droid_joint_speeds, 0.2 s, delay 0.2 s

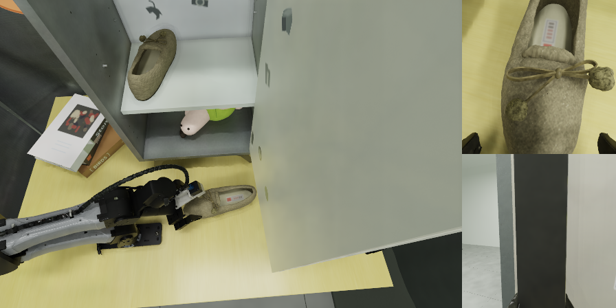R joints 144 31 49 5 33 -13, -110 -134 472, -30 90 32, 95 32 0, 30. L joints -71 38 20 -30 1 1, 69 116 82, 19 -64 -75, -96 -30 1, 92. Camera -160 9 854, 45 -3 -89, -8 -100 -1

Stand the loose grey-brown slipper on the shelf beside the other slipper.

[0.00, 0.00, 0.00, 0.00, 0.00, 0.00, 1.00, -0.01, 0.19, -0.23, 0.41, 0.01, 0.02, 0.00]
